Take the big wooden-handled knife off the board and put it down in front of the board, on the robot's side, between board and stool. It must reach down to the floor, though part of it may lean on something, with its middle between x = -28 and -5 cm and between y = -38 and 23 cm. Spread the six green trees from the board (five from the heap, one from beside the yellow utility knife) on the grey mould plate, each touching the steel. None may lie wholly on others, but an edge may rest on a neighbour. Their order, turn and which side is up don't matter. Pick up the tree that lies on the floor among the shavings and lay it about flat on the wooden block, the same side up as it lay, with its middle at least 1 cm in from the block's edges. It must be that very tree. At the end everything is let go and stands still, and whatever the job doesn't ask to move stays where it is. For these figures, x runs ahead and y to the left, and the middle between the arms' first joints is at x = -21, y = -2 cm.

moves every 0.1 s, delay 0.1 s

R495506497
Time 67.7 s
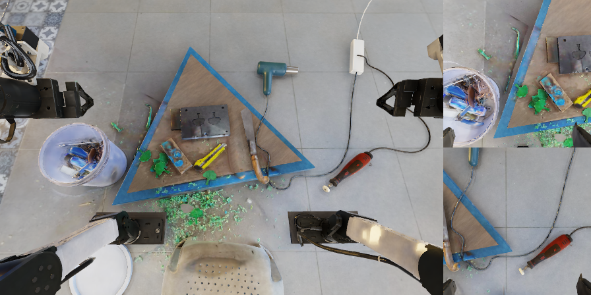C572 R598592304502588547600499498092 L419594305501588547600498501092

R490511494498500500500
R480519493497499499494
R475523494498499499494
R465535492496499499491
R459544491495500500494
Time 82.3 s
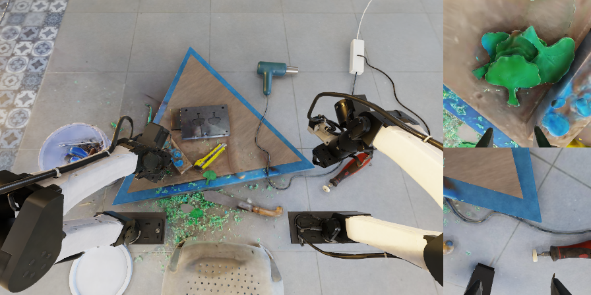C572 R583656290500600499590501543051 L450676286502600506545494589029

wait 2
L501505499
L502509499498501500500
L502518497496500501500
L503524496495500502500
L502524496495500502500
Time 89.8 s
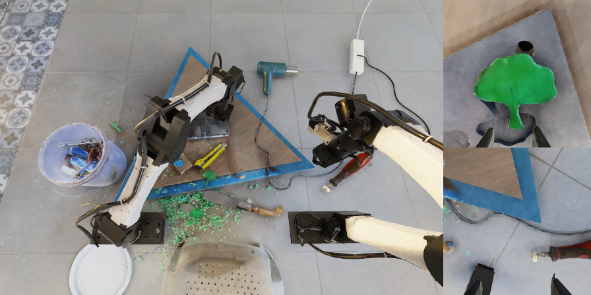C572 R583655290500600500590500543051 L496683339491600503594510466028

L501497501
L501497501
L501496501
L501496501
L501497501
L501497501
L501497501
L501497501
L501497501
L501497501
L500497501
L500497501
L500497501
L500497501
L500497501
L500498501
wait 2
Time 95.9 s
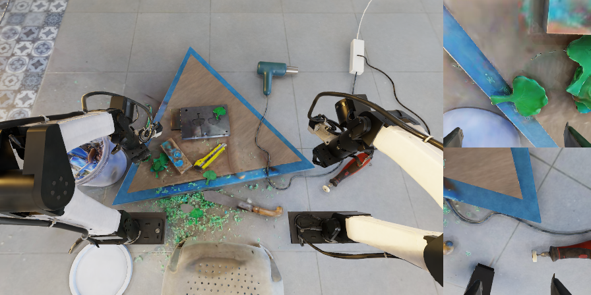C572 R583655290500600500590500543051 L424680304495600498562502422079

L501510498500509496500
L502501503502506498500
L501500501501504498500
hold
hold
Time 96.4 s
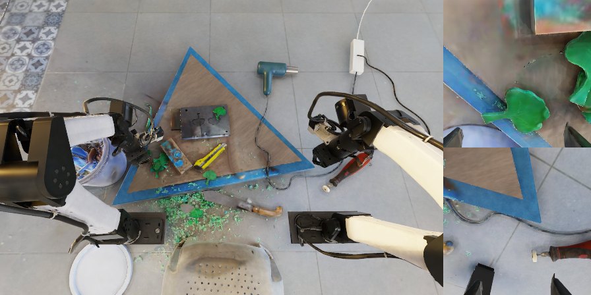C572 R583655290500600500590500543051 L424684303499600498556499417079

hold
hold
hold
hold
L501502500
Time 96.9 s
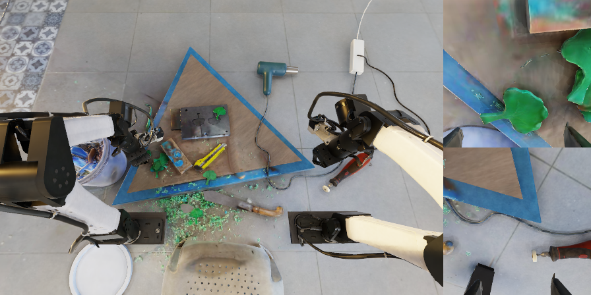C572 R583655290500600500590500543051 L424684303500600498555498416079

L501505500
L501510500499500500500
L501514499
L501513498497500500500
L501509498
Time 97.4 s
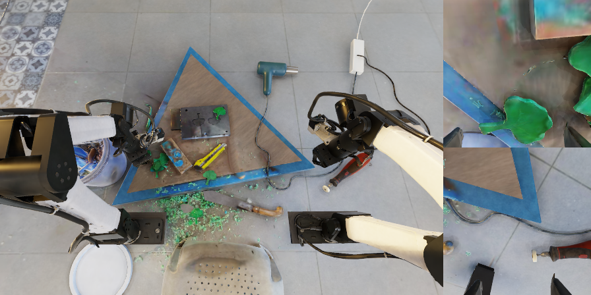C572 R583655290500600500590500543051 L424687303500600498554498416079

L501505500
L500502502
hold
hold
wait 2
L500500502
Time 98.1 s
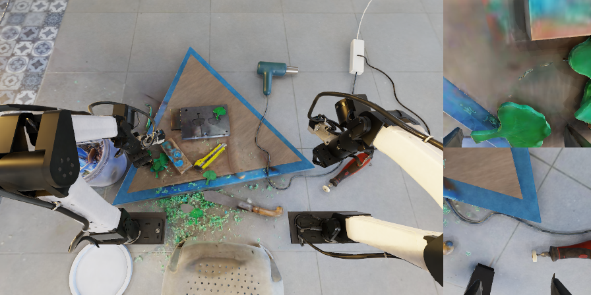C572 R583655290500600500590500543051 L424689302501600496554496416079

L500500502
L500500502
L500500502
L500500502
L500500502
L500500502
L500500502
L500500502
L500500502
L500500502500500500460
L500500502500500500460
L499500503501500501460
L499500502501500501460
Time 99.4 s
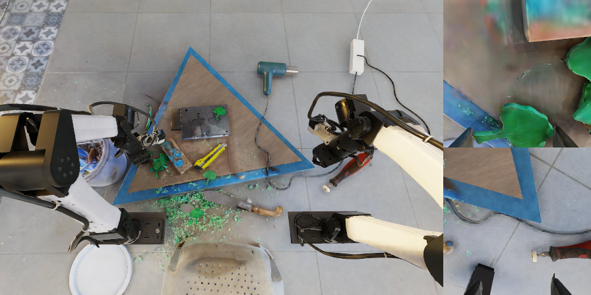C572 R583655290500600500590500543051 L424689302501600495554495416061

L499500502500500501460
L499490506503500501490
L498481511506500501490
L498469512506500502490
L498457513506500502490
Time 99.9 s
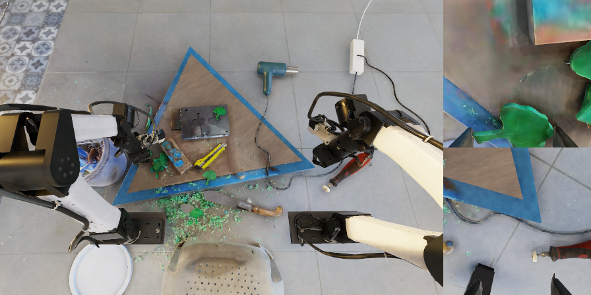C572 R583655290500600500590500543051 L424688303501600496554496416061

L499463505503500501490
L499477495499499501490
L500488491
L500490495
L499490499
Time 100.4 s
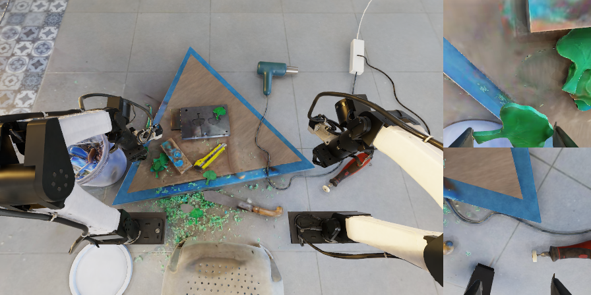C572 R583655290500600500590501543051 L424680303501600496554496416061

L499490499
L499491499
L499490499
L499491501
L499494501
L500497500
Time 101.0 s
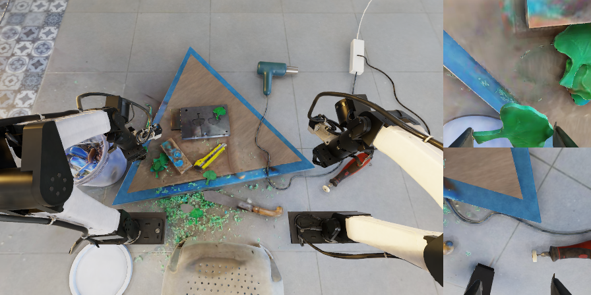C572 R583655290500600500590501543051 L424678303500600496555497416061

hold
hold
hold
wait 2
L509505501498500499490
L517510502496500499490
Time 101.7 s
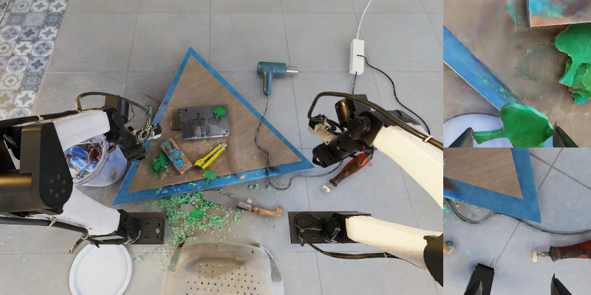C572 R583655290500600500590501543051 L424678303500600496555497417061

L529510513496500500490
L538512520496500500490
L549511530
L555511536498498500490
L559512540499497500490
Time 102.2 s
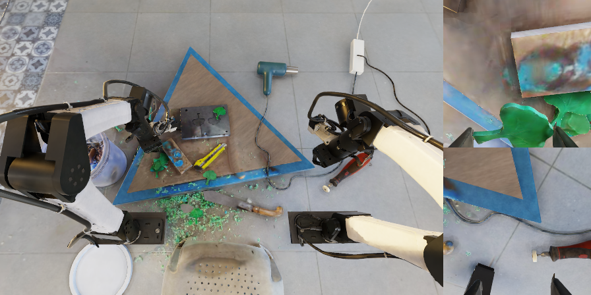C572 R583655290500600500590501543051 L439678313499600496551497414061

L560513539498497500490
L560514539498497500490
L560516540499497500490
L558518539499497500490
L556520537498497500490
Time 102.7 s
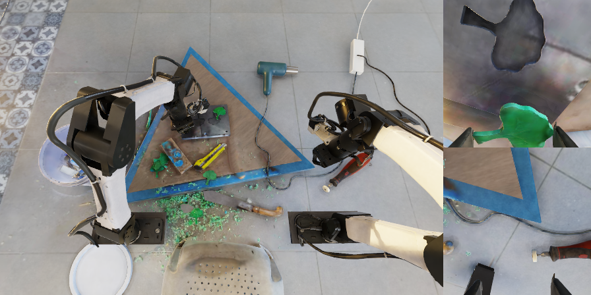C572 R583655290500600500590501543051 L466678332499600498549499413061

L543524532497498501490
L531528527497498501490
L516522519498498500490
L508513515500499499490
L503508508
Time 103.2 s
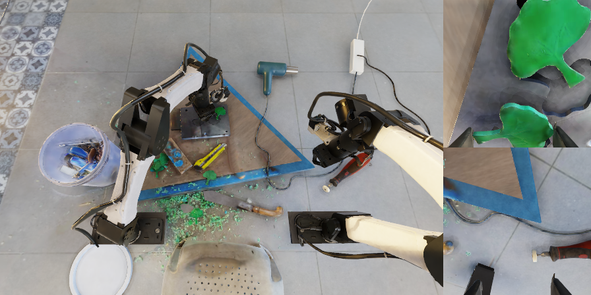C572 R583655290500600500590501543051 L483681346499600500549500413061

L502509505
L499515499497499501490
L498519497497499501490
L497521495496499501490
L496521495496499501490
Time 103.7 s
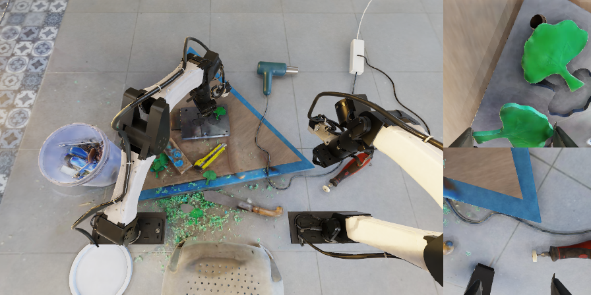C572 R583655290500600500590501543051 L484678348500600502550502413061

L496521494496500501490
L496521494495500501490
L496520494496500501514
L497515496497500501514
L499507498498500500512
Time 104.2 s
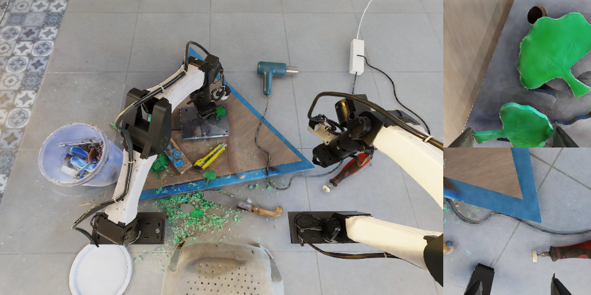C572 R583655290500600500590501543051 L483682347499600499550500413067

hold
hold
L500499501
L500498502
L499498502
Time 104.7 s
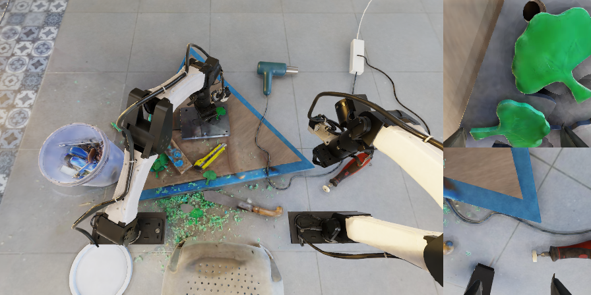C572 R583655290500600500590501543051 L483684346499600498550499413073

L499498502
L500498503
L500498502
L501498502
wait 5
L501484504504500499500
L503469507507500497500
L502465506507500497500
L502461505508500497500
L491466499507501498500
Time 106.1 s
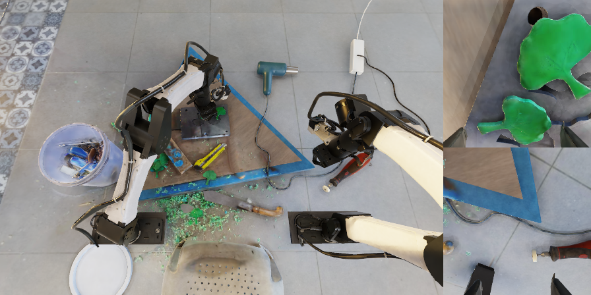C572 R583655290500600500590501543051 L484681347500600500550500413073

L479474492505503499500
L465480476503506501487
L457483464503509502487
L451484450502513503481
L448485443503516503487
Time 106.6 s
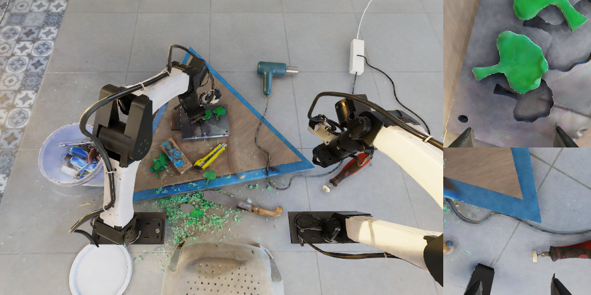C572 R583655290500600500590501543051 L473677338501600502547501412058

L444488439503517503482
L443491438502518504487
L444493438502518504488
L445495438503519504493
L451495443503518502500
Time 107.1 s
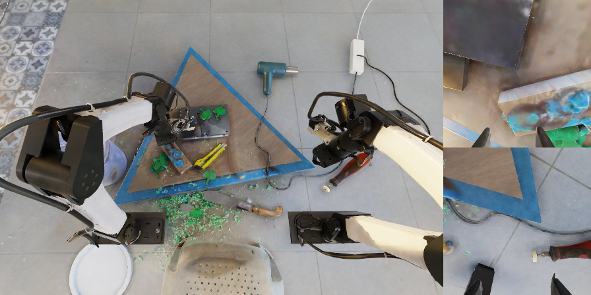C572 R583655290500600500590501543051 L450676313500600502532502405032

L457496448503518501500
L473496468503515501500
L486497484503513500500
L496498494503509500500
L499498494502506500500
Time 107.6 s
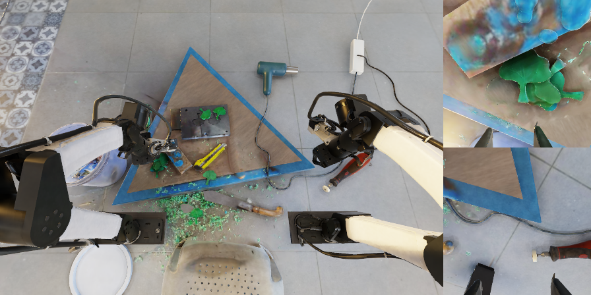C572 R583655290500600500590501543051 L436675299500600504518504402030

L500498494502504500500
L500498495502503500500
L500498495
L500498496
L501499498
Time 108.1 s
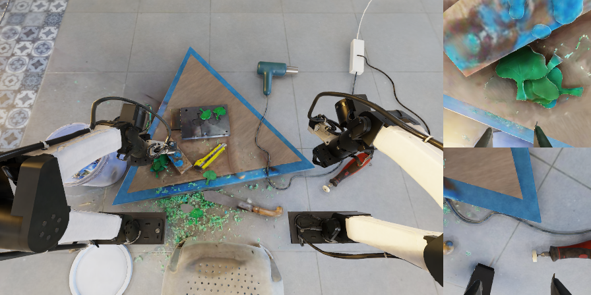C572 R583655290500600500590501543051 L436674298500600505515505401030

hold
hold
hold
L500509497497500500500
L500518494494500500500
L500528492492500500494
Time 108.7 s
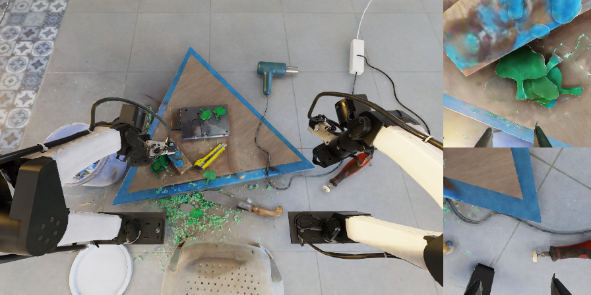C572 R583655290500600500590501543051 L436675298500600506514506401030

L500536490489500501494
L500531493492500501500
L500525497494500500500
L500515499
L500510499498500500500
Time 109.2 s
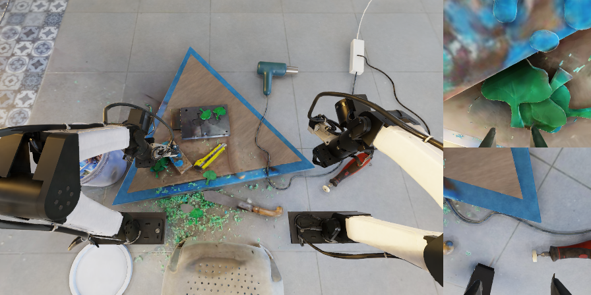C572 R583655290500600500590501543051 L436684297499600500514500401025

L501506500
L500505499
L500505496497500500500
L500505496497500500500
L500505496497500500500
L500505496497500500500
L500505496497500500500
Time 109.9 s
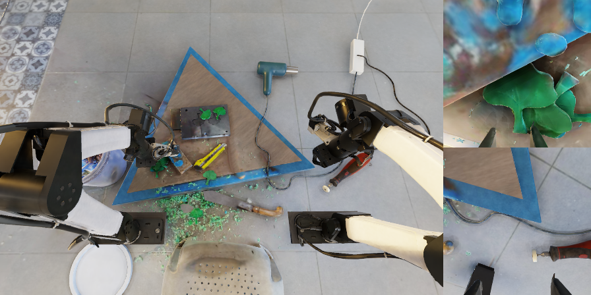C572 R583655290500600500590501543051 L436685298500600500514500401025

L500503498
hold
hold
hold
hold
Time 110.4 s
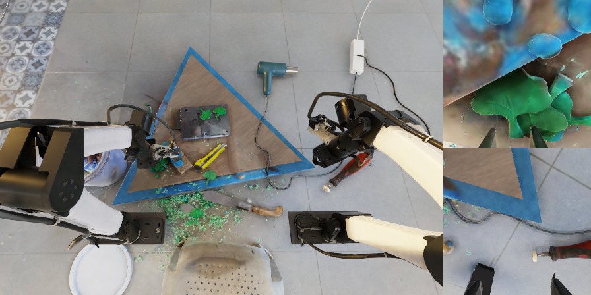C572 R583655290500600500590501543051 L436686297500600498514498401025

L500500502
L500500502
L500499502
L500499502
L500499502
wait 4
L500500500500499500476
